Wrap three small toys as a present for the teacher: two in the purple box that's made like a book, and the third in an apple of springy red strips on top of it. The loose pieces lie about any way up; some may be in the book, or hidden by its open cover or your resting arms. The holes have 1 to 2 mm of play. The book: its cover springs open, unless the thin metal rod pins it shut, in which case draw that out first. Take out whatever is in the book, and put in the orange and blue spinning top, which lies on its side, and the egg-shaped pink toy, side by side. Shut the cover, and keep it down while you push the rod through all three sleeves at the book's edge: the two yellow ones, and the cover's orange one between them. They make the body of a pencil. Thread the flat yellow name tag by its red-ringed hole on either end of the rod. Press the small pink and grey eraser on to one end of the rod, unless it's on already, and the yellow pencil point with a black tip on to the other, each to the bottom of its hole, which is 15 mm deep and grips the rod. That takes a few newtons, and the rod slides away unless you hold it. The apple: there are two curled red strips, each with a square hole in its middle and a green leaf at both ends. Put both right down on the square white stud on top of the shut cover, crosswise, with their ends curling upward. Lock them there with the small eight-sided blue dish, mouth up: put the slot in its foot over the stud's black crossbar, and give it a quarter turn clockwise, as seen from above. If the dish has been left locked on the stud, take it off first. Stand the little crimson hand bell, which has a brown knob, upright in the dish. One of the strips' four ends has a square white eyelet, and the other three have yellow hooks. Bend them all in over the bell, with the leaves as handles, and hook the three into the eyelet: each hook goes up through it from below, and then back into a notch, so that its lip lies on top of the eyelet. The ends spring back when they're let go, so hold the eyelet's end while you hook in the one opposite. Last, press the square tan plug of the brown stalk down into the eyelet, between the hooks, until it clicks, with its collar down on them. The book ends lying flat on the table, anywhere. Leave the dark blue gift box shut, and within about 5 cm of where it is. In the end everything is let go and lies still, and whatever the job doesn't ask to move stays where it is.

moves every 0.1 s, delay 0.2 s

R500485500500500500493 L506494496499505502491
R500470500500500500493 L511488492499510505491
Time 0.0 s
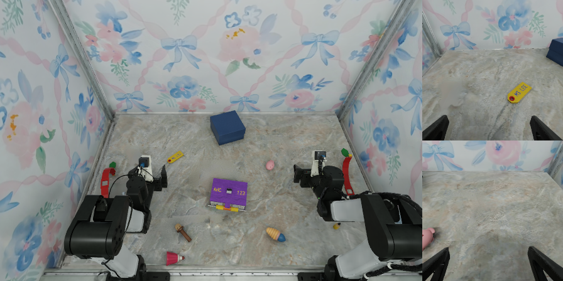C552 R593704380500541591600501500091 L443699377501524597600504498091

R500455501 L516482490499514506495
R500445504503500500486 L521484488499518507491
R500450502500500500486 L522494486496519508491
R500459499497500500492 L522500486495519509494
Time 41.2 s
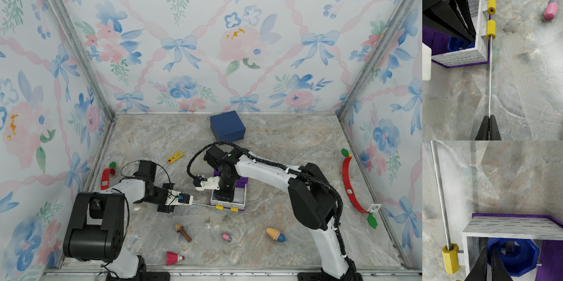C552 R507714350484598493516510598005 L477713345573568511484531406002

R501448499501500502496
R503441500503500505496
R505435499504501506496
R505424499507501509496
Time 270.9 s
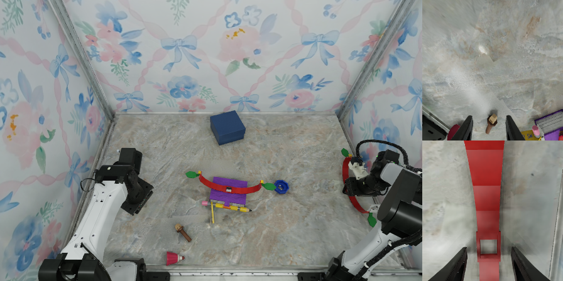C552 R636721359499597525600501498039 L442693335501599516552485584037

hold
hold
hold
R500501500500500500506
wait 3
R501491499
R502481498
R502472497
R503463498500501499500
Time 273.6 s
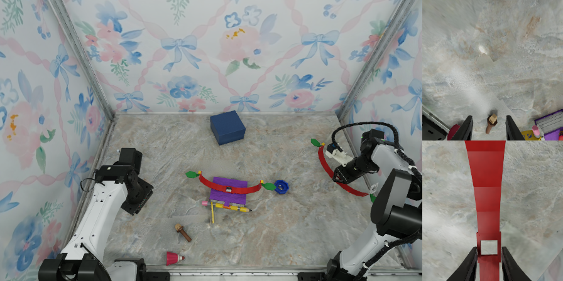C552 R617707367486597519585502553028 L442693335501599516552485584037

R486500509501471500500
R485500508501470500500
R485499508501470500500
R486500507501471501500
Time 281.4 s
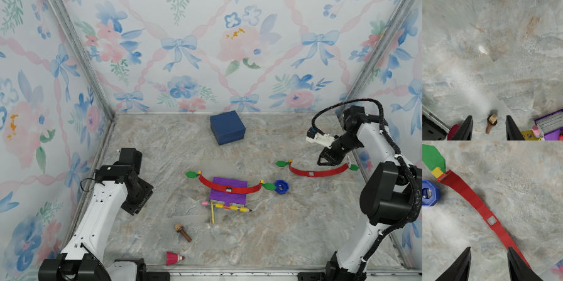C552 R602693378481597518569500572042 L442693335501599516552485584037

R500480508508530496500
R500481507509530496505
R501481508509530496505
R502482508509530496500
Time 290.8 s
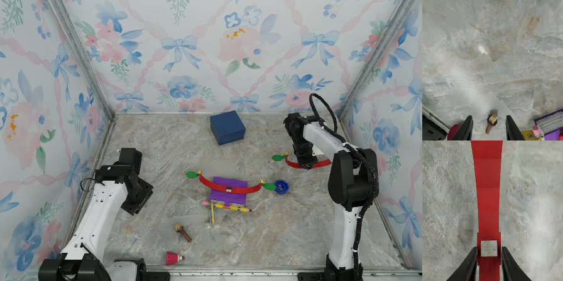C552 R593706380542591503511498401027 L442693335501599516552485584037

R458462502504482503500
R457462500504481504500
R459463500504482504500
R457463499504481504500
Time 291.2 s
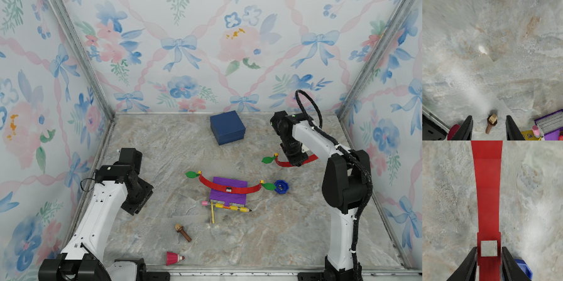C552 R581701381541591509529496404027 L442693335501599516552485584037

R455463497504481504500
R458465496504482504500
R456465494504481505500
R455465492504481505500
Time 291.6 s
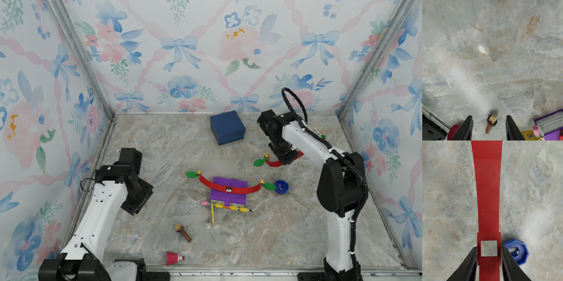C552 R569697380538591516547496412027 L442693335501599516552485584037

R459466492504482505500
R456465490504481505500
R455466488504480506500
R459467489504482506500
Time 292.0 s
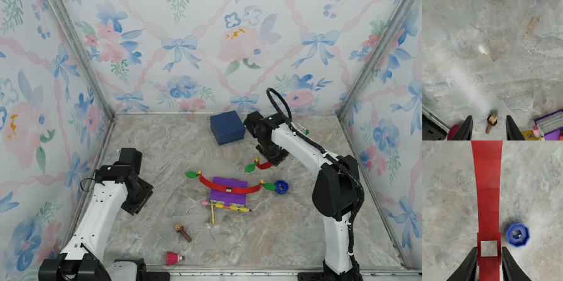C552 R558693378535591522562495422027 L442693335501599516552485584037

R457467486504482506500
R456466484504481506500
R460467485503482507500
R458467482503481507500
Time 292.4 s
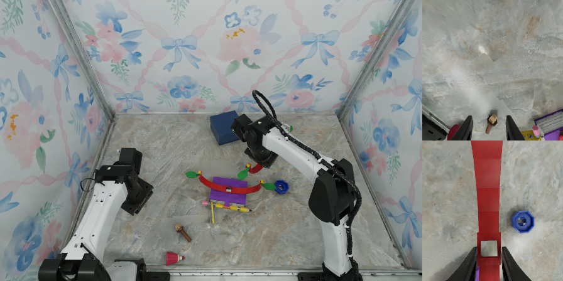C552 R545690374530591528577494437027 L442693335501599516552485584037

R458467480503480507500
R461468481504482507500
R459469477504481507500
R458469476504480508500
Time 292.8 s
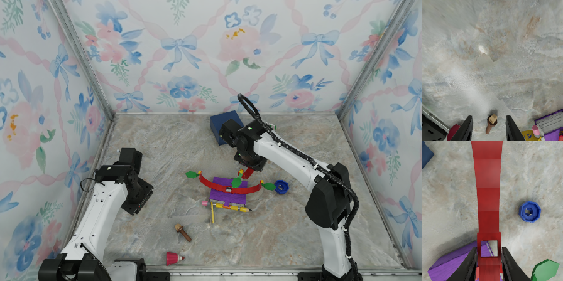C552 R535688369526591531586493450027 L442693335501599516552485584037

R462469479504482508500
R460472476504481508500
R459475474503480508500
R462476477503482509500
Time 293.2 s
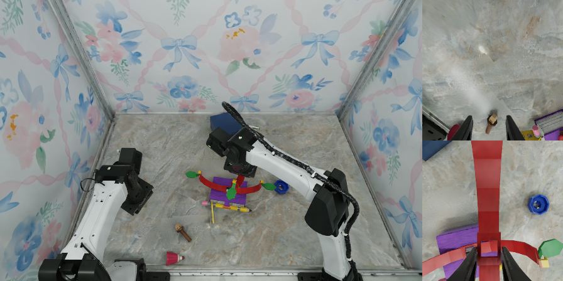C552 R526685362520591535594492467027 L442693335501599516552485584037

R472493483503487509500
R482508491503493509500
R488517496503496508500
R484512500503497510500
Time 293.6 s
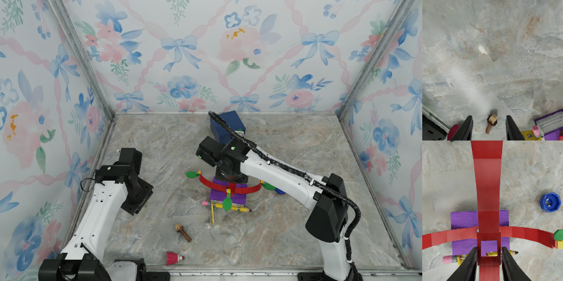C552 R520688356515592537598491480027 L442693335501599516552485584037

R480504502504498511500
R480499502505498512500
R482498502504498511500
R484497500503498510500
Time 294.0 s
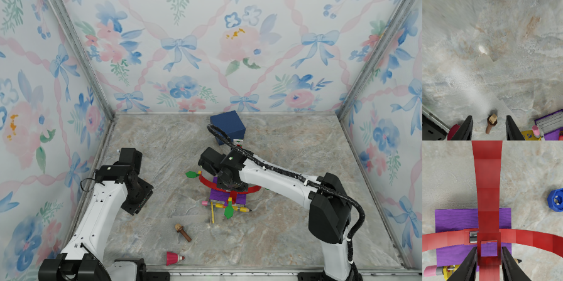C552 R520697356515592537598491481027 L442693335501599516552485584037

R483492501504498510500
R483491500503498510500
R485492500503498509500
R485492500503498509500
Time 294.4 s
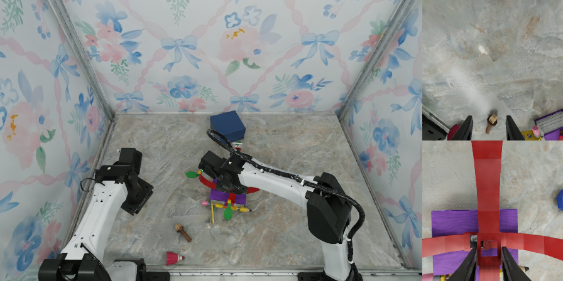C552 R520702356514592538598492481027 L442693335501599516552485584037

R485492499503498508500
R485490499502498508500
R485487500502499508500
R486486499502498508500
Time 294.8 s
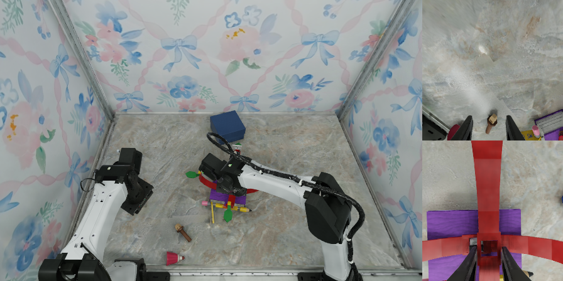C552 R519704356514591538598493481027 L442693335501599516552485584037

R486486499502498508500
R486486499502499508500
R486485499502499508500
R488485499502499507500
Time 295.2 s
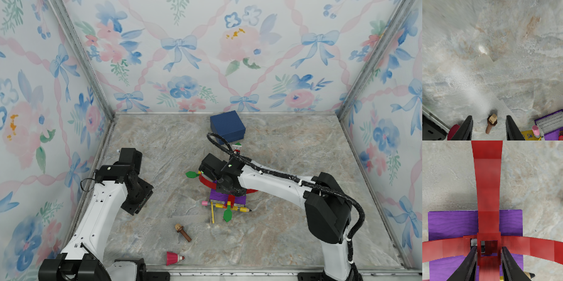C552 R519704356512592538598494482027 L442693335501599516552485584037

R490486499502499506500
R493490500502500504500
R495494501
R497498502
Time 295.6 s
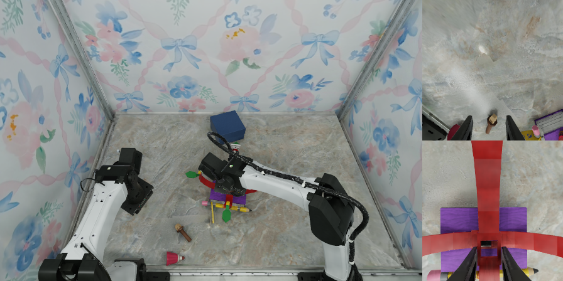C552 R517701355508591540599499483027 L442693335501599516552485584037

R498499502
hold
hold
R501502500
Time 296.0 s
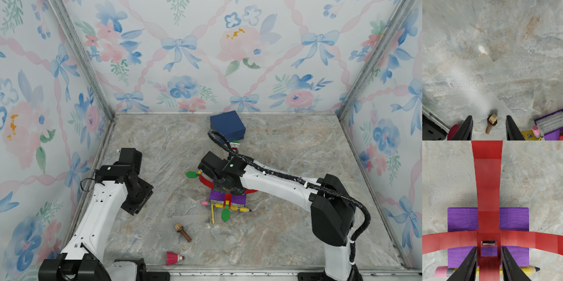C552 R516700356507591540599500483027 L442693335501599516552485584037

R501502500
R501502500
R501502500
hold
R501502500
R501502500
R501502500
R501502500
R501502500
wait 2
R502504502
R502507503
R502507502499500499500
R503510502
R503513502
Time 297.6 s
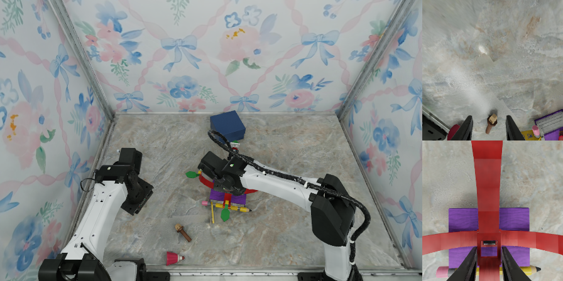C552 R515700356506591541598501482027 L442693335501599516552485584037

R503515502498501499500
R504518501497500498500
R505516500497500498500
R504514499497500498500
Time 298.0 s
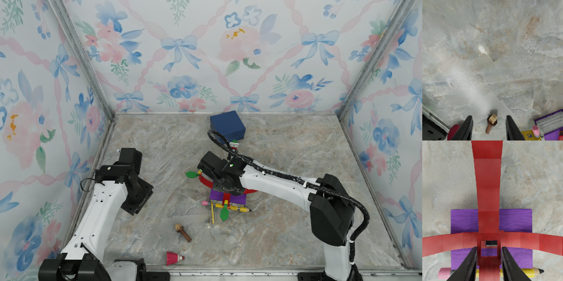C552 R515701356506591541598502482027 L442693335501599516552485584037

R504511499
R504511499
R504510499
R504510499
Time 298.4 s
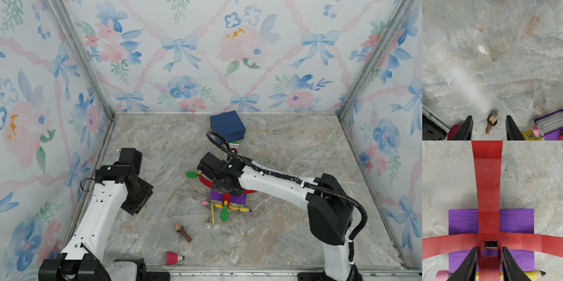C552 R515702356506591541598501482027 L442693335501599516552485584037

R504509499
R503507499
R502503500
hold
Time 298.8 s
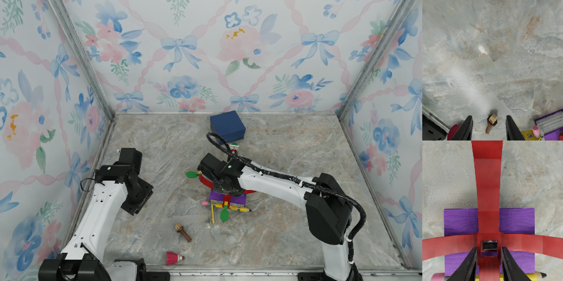C552 R516704356507592539598500482027 L442693335501599516552485584037

hold
hold
hold
R500502499
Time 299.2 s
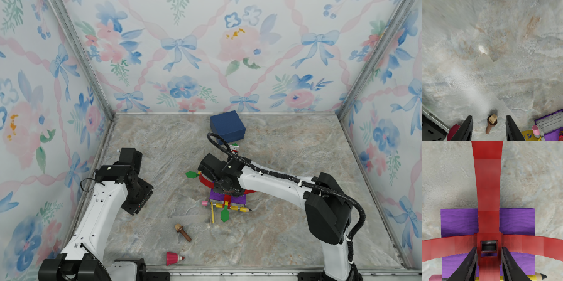C552 R516704356507592539598500482027 L442693335501599516552485584037

R500505500
R500507500
R499507500501500501500
R498508499
R497508498
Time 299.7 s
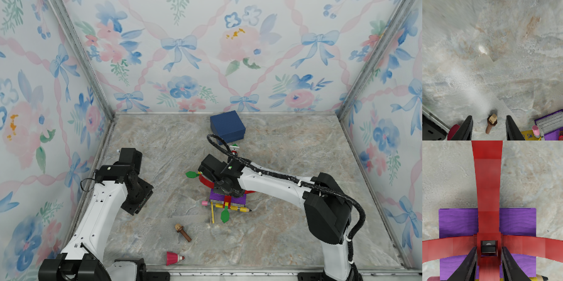C552 R516706356507592539598500482027 L442693335501599516552485584037

R497504499
R498503499
R499502499
R499502499
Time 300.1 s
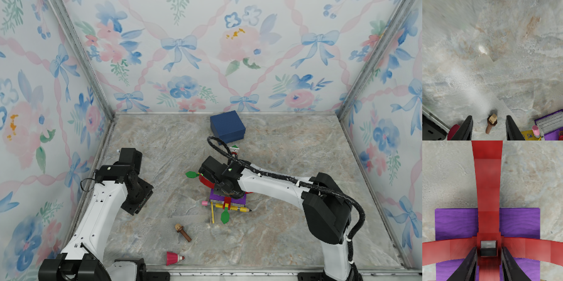C552 R516708356507592539598500482027 L442693335501599516552485584037

R499502499
hold
R499501500500500500515
R500501500500500500515
R500501500500500500509
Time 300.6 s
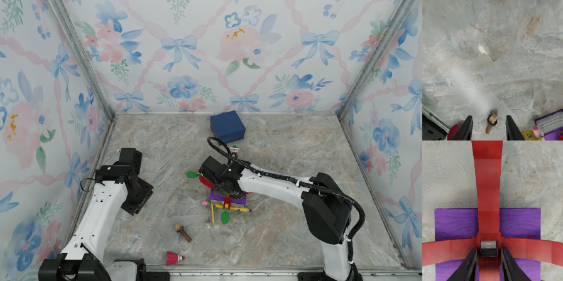C552 R516708356506592539598501482032 L442693335501599516552485584037

R501501499
R501501499
hold
hold
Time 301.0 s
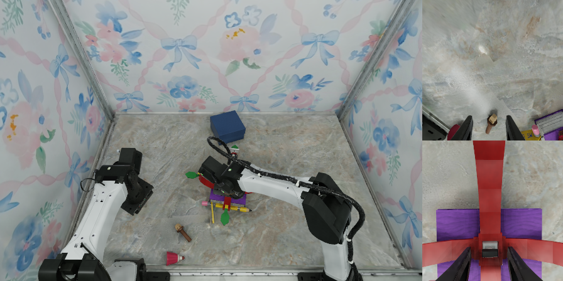C552 R516708356506592539598501482041 L442693335501599516552485584037

R501501499
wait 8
R501492499
R501483499
R502474500
R501465502
R499456504
R500450504502499503500
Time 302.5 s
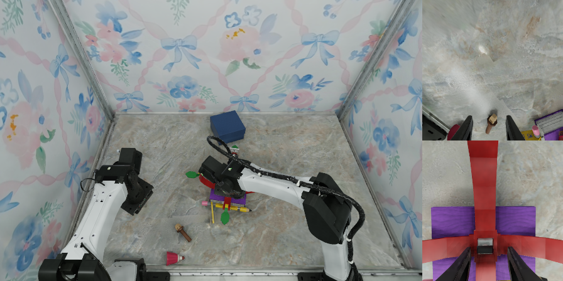C552 R517706355509592537598498483041 L442693335501599516552485584037

R506435503502496503500
R513422503502493503500
R522412502502488504506
R520429501502490504506
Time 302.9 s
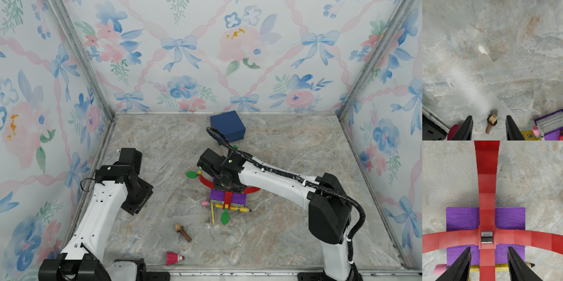C552 R517695356509592537599497485041 L442693335501599516552485584037

R526432499502487503500
R531441498501482502506
R538439500501476503506
R545446502503473504509
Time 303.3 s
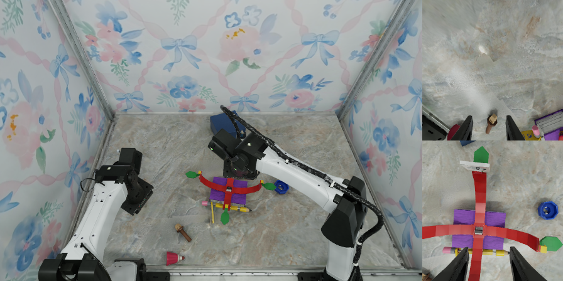C552 R524677357504593538600497495049 L442693335501599516552485584037

R545455501504471505506
R529471498503475504500
R524483500503474504506
R524489503504472504506
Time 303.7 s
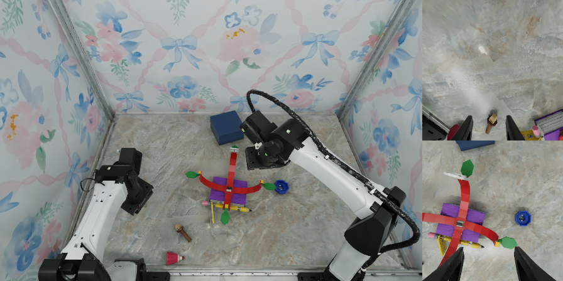C552 R541666358497593537599498514058 L442693335501599516552485584037

R519489502504476505500
R522487505507476506506
R521489507508473507506
R517493505507475507500
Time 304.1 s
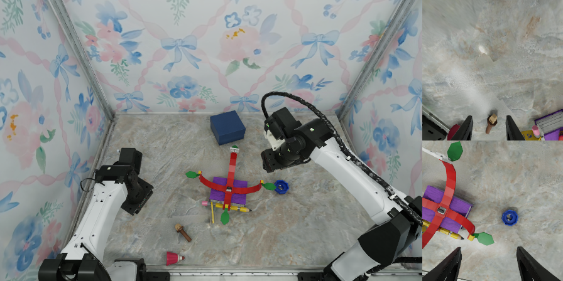C552 R552668359492594532595498532066 L442693335501599516552485584037

R515500507508478507505
R509508507509478507505
R510516506509478507500
R505505509510483507500
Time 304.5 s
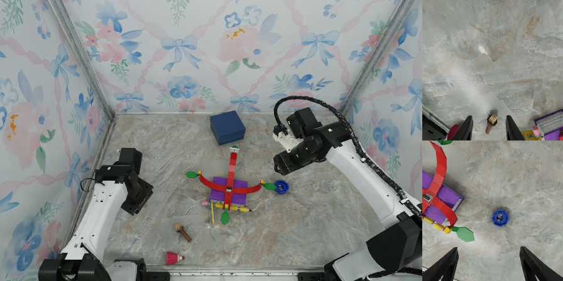C552 R560675358485595527587500548073 L442693335501599516552485584037

R504505512511484507500
R503507513512484507500
R503508510511486507500
R505512511511487507500
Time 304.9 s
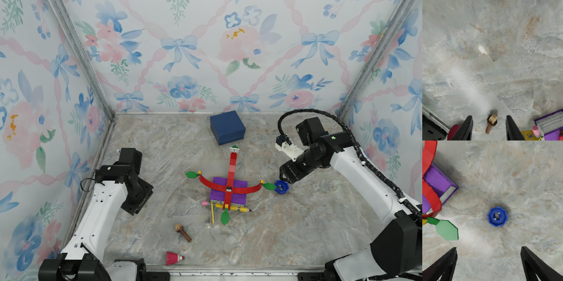C552 R566685358480595524581502559073 L442693335501599516552485584037

R504513513512486507500
R501507513511488506500
R500509513511489506500
R497510515511490506500
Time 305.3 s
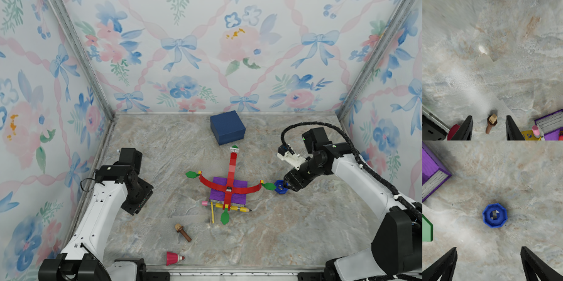C552 R571696357477595522576503565073 L442693335501599516552485584037

R499516512509491506500
R497508513508493505500
R495505514508494505500
R493503514509495505500
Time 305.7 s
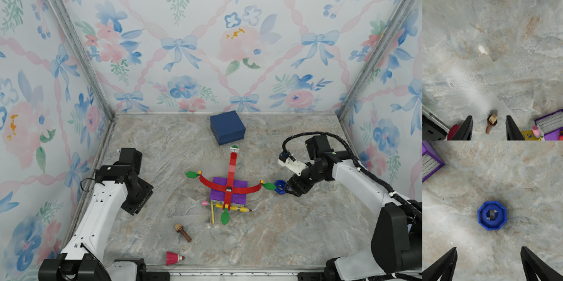C552 R573703357475594522571503570073 L442693335501599516552485584037

R493505511507497505500
R494504510506497505500
R493500512507498505500
R493499512507498505500
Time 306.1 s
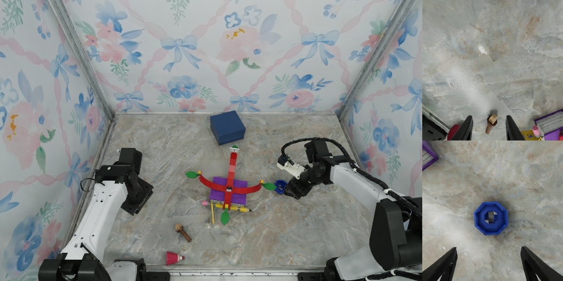C552 R572708358474594523570501571073 L442693335501599516552485584037

R494499511506498505500
R494500510506498505500
R494499510505498505500
R494496509505498505500
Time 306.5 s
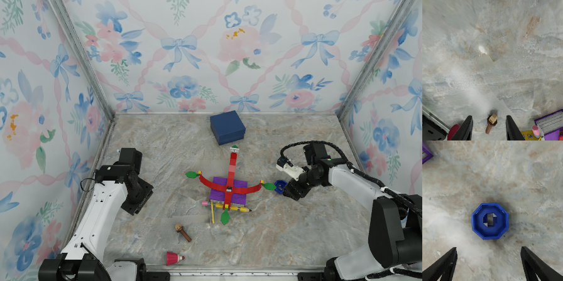C552 R572710358474593524570501572073 L442693335501599516552485584037

R494492510505498505500
R494491509506498505500
R494491508505498504500
R494491508505498504500
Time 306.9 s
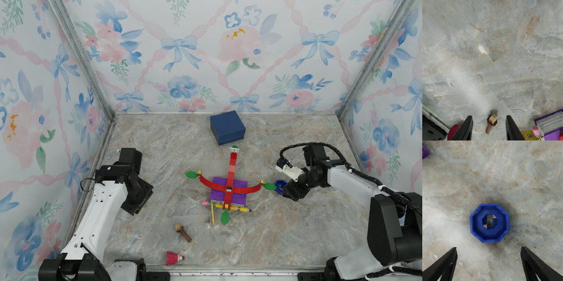C552 R572711358474593524570501572073 L442693335501599516552485584037

R495491507505498504500
R496492506504499503500
R498493505503499502500
R499494503
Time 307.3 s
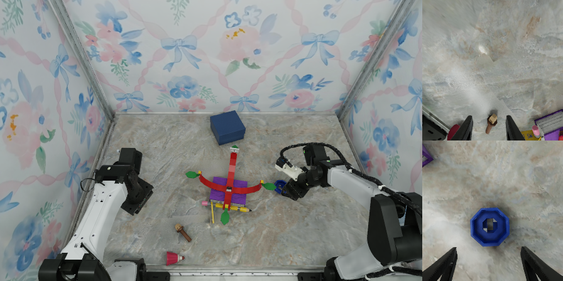C552 R571711360471592526569501572073 L442693335501599516552485584037

R500494502
R500495502
R500496502
R500498502
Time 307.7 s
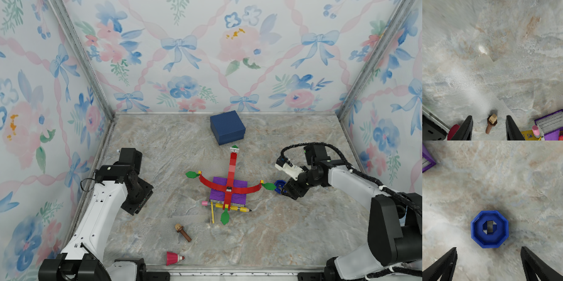C552 R571710360469591527568501573073 L442693335501599516552485584037

hold
hold
hold
hold
hold
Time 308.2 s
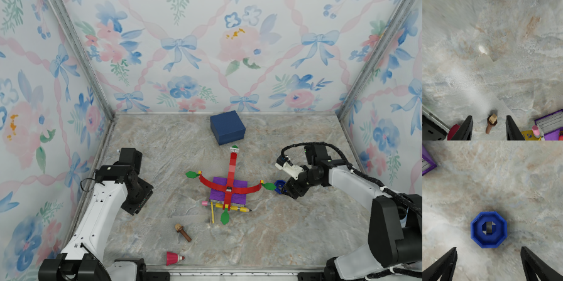C552 R571709361469591528568500573073 L442693335501599516552485584037

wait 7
R497509501
R494516502499498500500
R493518503
R493520503
R492518502
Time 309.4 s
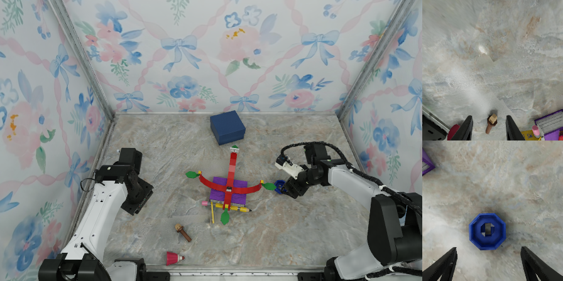C552 R571711362469591527568501573073 L442693335501599516552485584037

R493518501
R495518499
R496518498
R495517498
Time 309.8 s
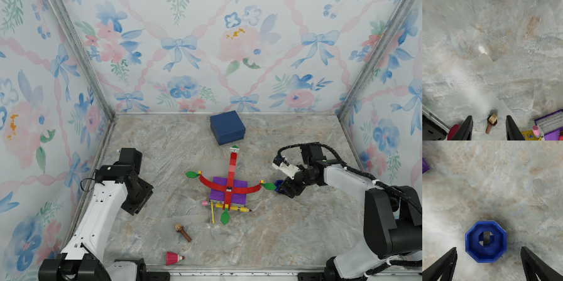C552 R569714363469591528567500574073 L442693335501599516552485584037

R495518498
R495518497
R497516497
R498513496
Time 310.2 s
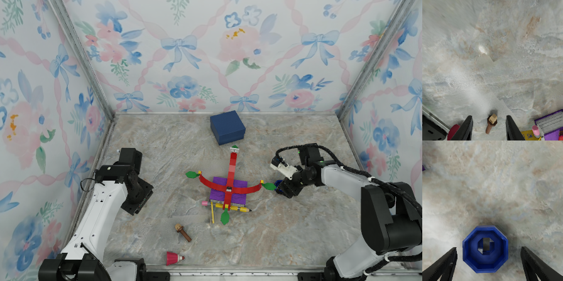C552 R568716364468591528567500574073 L442693335501599516552485584037

R499511495
R499511494
R499511494
R499509495
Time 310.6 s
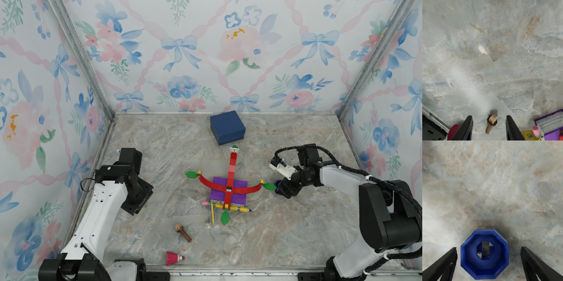C552 R567717365468590529567500574073 L442693335501599516552485584037

R500505498
hold
hold
hold
